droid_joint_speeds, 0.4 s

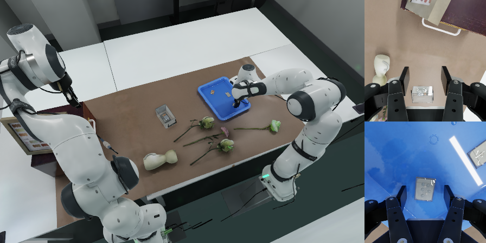R joints 8 9 -7 -133 0 142 -56, 519 -396 19, -1 -2 -100, 85 -53 0, 58. L joints -9 1 15 -72 0 73 -93, 514 501 465, -1 0 -100, 98 21 -1, 49. Camera -121 250 1150, 48 -18 -86, -35 -94 0

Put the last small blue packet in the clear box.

[-0.04, 0.00, 0.04, 0.00, -0.01, 0.00, 0.01, 0.34, 0.00, 0.00, 0.00, 0.00, 0.00, 0.00, 0.00, 0.44]
